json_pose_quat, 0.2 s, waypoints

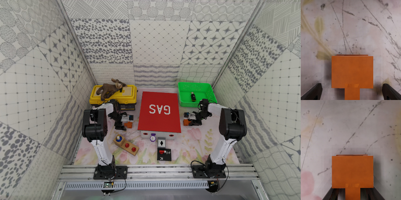R 342 -262 19, 4 43 -90, 100 -7 1, 40. L 325 252 20, -2 -43 -90, -100 7 -1, 84. Camera -132 80 886, 63 -2 -77, -1 -100 2
{"right": {"position": [0.342, -0.262, 0.019], "rotation": [0.147, -0.713, -0.665, -0.164], "gripper": 0.040}, "left": {"position": [0.325, 0.252, 0.020], "rotation": [0.159, 0.665, -0.713, 0.153], "gripper": 0.084}}

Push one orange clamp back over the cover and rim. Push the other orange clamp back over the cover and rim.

{"right": {"position": [0.342, -0.262, 0.018], "rotation": [0.148, -0.714, -0.665, -0.161], "gripper": 0.000}, "left": {"position": [0.326, 0.252, 0.020], "rotation": [0.157, 0.666, -0.713, 0.154], "gripper": 0.044}}
